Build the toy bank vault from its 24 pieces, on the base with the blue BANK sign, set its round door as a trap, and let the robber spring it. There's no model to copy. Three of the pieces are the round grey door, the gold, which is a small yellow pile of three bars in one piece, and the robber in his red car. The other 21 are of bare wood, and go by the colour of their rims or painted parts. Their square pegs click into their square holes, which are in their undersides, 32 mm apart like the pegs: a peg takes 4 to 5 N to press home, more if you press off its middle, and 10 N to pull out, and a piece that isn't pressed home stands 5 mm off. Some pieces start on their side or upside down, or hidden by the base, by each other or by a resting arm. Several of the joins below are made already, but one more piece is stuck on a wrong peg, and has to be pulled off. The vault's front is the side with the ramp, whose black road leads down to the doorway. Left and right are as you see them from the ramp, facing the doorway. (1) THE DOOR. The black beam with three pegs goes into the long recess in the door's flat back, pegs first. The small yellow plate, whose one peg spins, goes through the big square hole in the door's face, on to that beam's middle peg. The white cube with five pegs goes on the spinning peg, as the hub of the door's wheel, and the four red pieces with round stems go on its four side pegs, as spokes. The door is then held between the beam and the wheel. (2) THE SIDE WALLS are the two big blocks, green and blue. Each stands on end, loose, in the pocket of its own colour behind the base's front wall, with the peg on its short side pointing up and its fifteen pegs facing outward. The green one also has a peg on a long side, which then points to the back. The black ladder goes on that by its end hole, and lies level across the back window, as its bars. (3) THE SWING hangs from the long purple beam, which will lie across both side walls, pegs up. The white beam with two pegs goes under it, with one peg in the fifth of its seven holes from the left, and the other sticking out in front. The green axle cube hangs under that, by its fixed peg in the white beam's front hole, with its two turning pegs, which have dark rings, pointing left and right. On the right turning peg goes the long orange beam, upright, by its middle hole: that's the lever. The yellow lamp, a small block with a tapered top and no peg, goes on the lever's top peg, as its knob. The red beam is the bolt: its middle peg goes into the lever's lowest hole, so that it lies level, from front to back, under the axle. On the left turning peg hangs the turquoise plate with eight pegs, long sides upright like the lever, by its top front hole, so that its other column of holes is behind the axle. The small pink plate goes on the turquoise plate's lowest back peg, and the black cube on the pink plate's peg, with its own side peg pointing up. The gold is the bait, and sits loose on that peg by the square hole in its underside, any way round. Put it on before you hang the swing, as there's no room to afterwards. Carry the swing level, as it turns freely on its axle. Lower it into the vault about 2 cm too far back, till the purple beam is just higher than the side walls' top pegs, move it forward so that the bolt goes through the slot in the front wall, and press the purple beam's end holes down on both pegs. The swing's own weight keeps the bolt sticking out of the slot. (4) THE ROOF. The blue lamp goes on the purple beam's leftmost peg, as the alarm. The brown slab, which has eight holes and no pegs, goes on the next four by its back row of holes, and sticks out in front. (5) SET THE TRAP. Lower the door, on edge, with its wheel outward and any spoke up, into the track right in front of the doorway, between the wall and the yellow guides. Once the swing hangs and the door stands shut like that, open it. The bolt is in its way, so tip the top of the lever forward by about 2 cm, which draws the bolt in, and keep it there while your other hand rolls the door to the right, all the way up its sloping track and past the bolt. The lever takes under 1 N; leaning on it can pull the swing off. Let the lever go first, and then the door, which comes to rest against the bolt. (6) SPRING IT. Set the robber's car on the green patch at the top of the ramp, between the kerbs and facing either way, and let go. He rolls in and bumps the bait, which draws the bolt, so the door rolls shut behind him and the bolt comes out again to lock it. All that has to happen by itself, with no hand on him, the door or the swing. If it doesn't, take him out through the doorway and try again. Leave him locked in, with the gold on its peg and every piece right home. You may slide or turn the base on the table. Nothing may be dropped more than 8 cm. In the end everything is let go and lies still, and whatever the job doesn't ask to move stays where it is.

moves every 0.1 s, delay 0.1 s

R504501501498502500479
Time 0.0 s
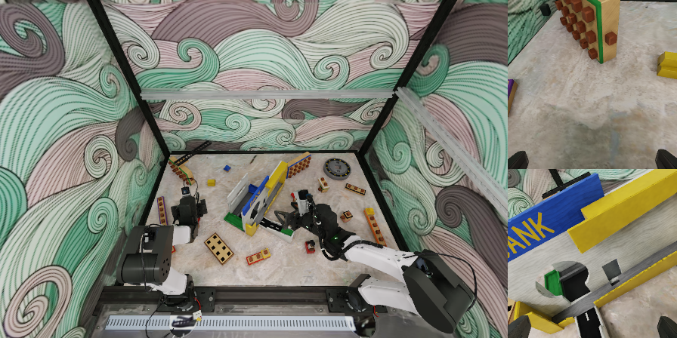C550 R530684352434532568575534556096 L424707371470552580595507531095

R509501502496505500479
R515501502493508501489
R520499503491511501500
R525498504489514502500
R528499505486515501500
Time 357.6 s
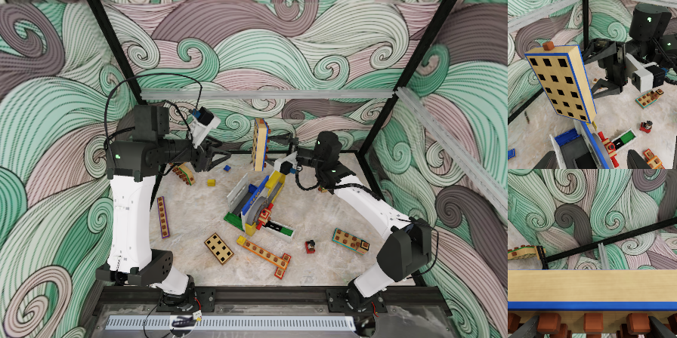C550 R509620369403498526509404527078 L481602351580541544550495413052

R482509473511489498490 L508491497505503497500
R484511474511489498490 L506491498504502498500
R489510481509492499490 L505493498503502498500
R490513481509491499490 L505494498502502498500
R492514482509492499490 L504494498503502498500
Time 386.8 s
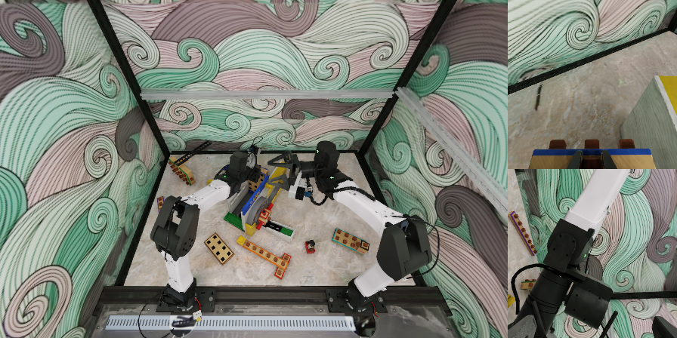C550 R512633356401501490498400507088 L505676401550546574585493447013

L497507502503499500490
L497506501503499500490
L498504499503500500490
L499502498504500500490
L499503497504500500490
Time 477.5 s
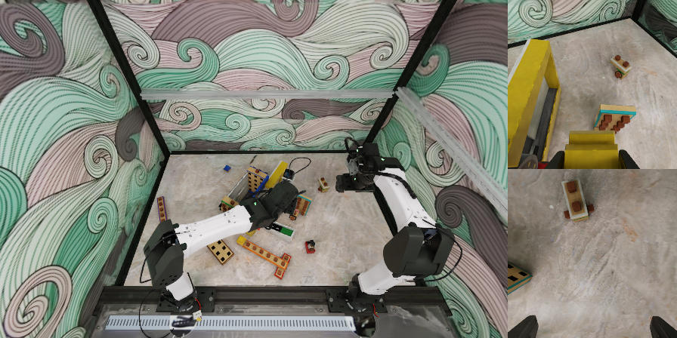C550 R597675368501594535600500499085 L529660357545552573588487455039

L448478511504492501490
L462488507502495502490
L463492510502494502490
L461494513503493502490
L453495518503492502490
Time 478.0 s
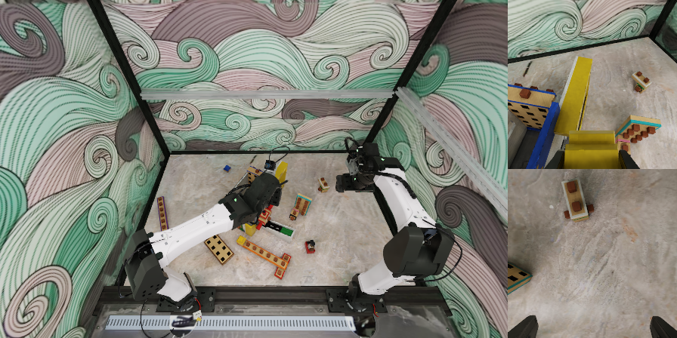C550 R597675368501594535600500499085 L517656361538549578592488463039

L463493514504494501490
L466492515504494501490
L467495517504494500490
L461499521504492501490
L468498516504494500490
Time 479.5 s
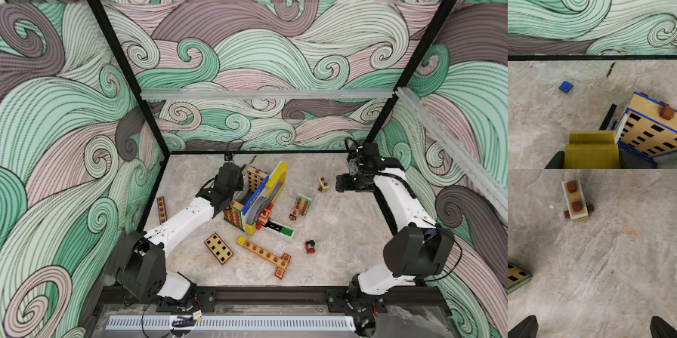C550 R597675368501594535600500499085 L477667383505549587600494497039

L466517516500494501490
L473514512500496501490
L474513511501496501490
L473513512501496501490
L466517514501494501490
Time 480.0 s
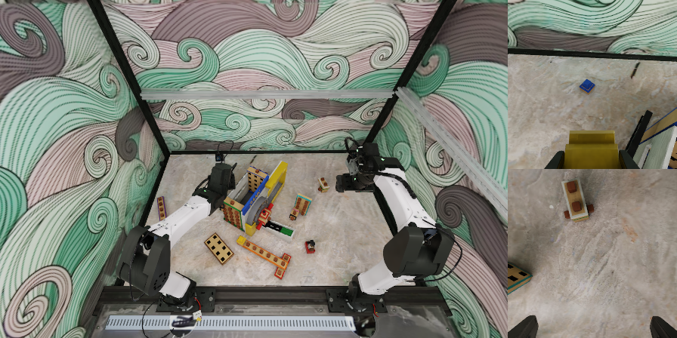C550 R597675368501594535600500499085 L466673387496550586600496507039

L473513511500496501490
L474514509501496500490
L473514510501495500490
L466519511501493500490
L473516509500495500490
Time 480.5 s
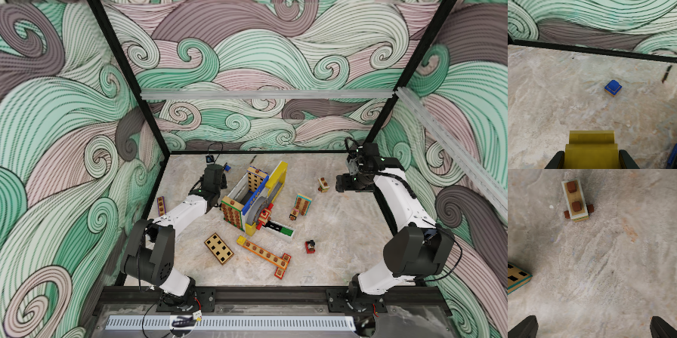C550 R597675368501594535600500499085 L454680391486551585598497518039

L474516507501495500490
L472516508501494500490
L466521509501492500490
L473517506501494500490
L474518504501493500490
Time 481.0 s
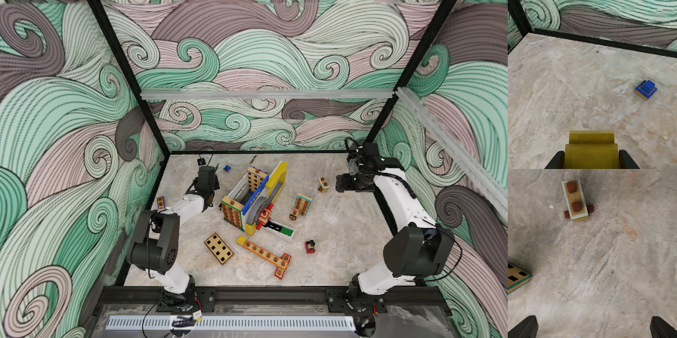C550 R597675368501594535600500499085 L442690394477553581596498528039

L472517505502492499490
L469518506502491499490
L464523503501490499490
L465525501501489500490
L473517500502492500490
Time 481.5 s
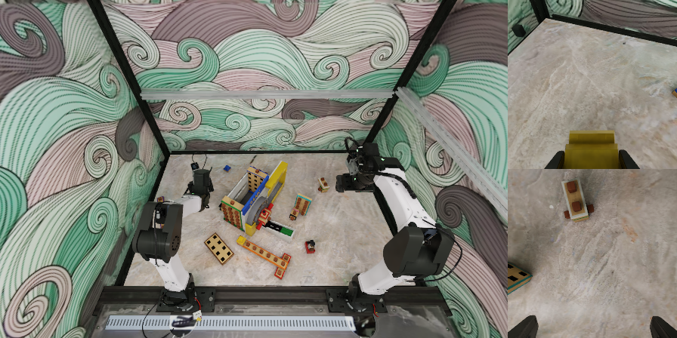C550 R597675368501594535600500499085 L432699396469555578593498538039

L475517499502492500490
L475516499503493499490
L479511500503494499490
L481515498502494500490
L485514498502495500490
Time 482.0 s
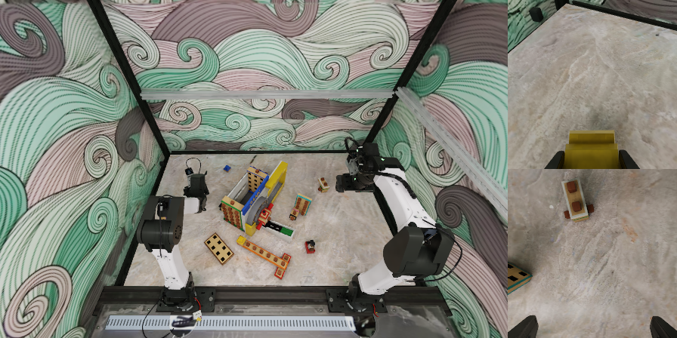C550 R597675368501594535600500499085 L424708396463555575589498546039

L488511498502496500490
L489512498502497500490
L491510498
L493507499
L493506498
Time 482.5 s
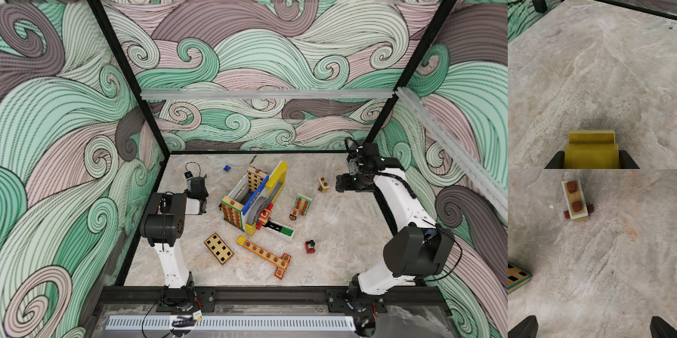C550 R597675368501594535600500499085 L422714396461555574588498548039

L493504499
L493505499
L493507498
L493507497
L493506497
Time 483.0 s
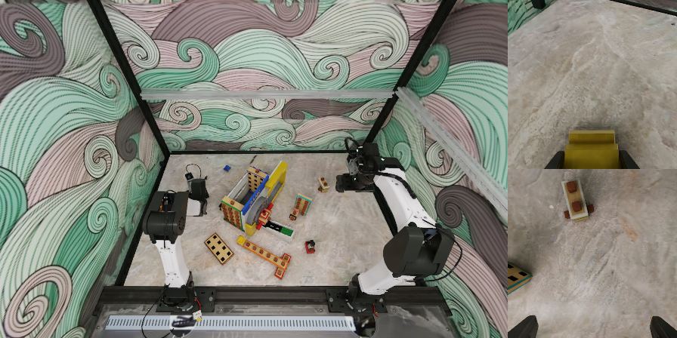C550 R597675368501594535600500499085 L422716396461554575588497548039

L493507496
L493509496
L494509495
L494509494
L494510493497499499490
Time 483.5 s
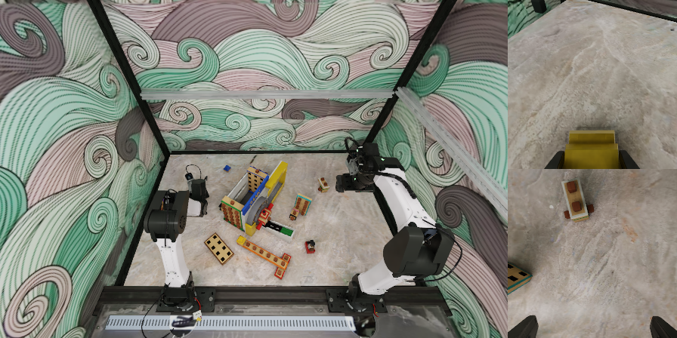C550 R597675368501594535600500499085 L422716397460551576587496548039

L494510493496499499490
L494510493496499499490
L494510493496499499490
L494510493496499500490
L494510493496500500490
L495510493496500500490
L496510493496500500490
L497510493496500500490
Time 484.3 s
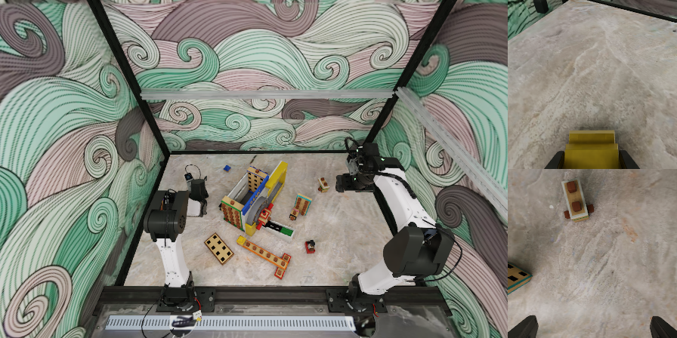C550 R597675368501594535600500499085 L421716397460551576587496549039

L497509493496500500490
L497510493496500500490
L497510493496500500490
L497510493496500500490
L497510493496500500490
L497510493496500500490
L497509494496500500490
L498509494496500500490
L499509494496500500490
L499509494496501500490
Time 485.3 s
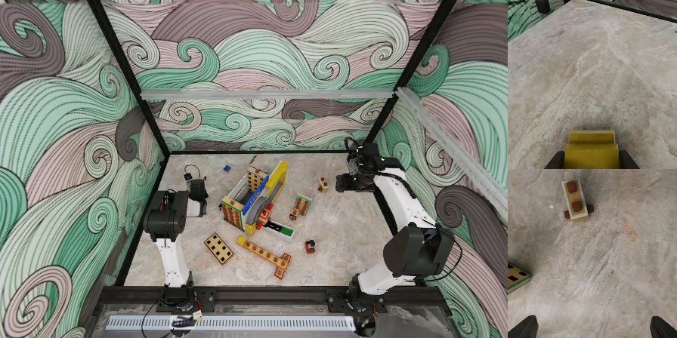C550 R597675368501594535600500499085 L421716397459551576587496549039

L499509494496501500490
L500509494496501500490
L500509495496501499490
L500509495496501499490
L500509495496501500490
L500509495496501500490
L501509495496501500490
L500509495496501499490
L500509495496501499490
L501509495496501500490
L501509495496501500490
L501509495496501500490
L501509495496501500490
L501509495496501500490
L501509495496501499490
L501509495496501499490
L501509495496501499490
L501509495496501500490
L501509495496501500490
L501509495496501499490
L501509495496501499490
L501509495496501499490
L500508495496501500490
L500509495496501500490
L500509495496501500490
L501509495496501499490
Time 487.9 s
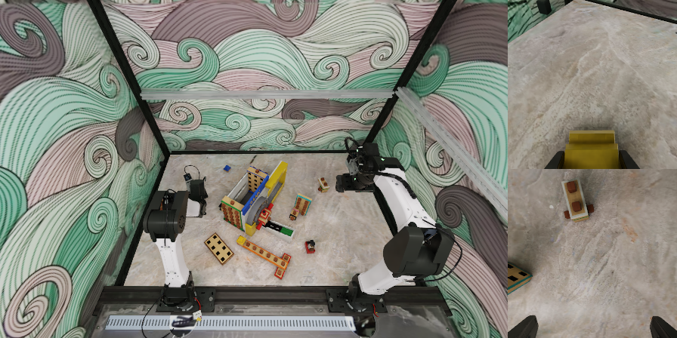C550 R597675368501594535600500499085 L421716397459550576587495549039

L501509495496501499490
L501509495496501500490
L501509495496500500490
L500509495496500500490
L501509495496500500490
L501509495496501500490
L501509496496501500490
L501509495496500500490
L501509495496501500490
L501509495496500500523
L501509495496500499523
L501509496496500500521
L501496503
L501496503
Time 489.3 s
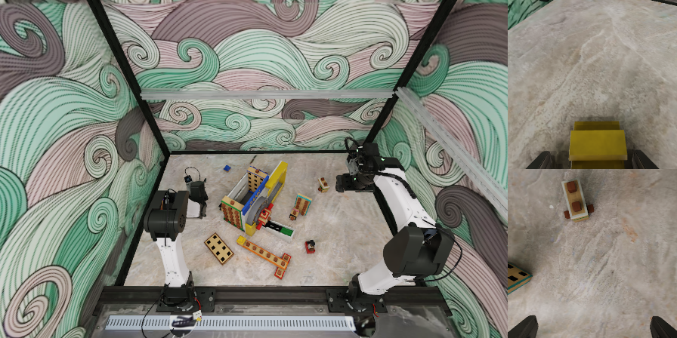C550 R597675368501594535600500499085 L421719395459554574587498550060

L501496503
L501496503
L501496503
L501496503
L501496503
L501496503
L501496503
L501496503
L501496503
L501496503
L501497502
L501496502
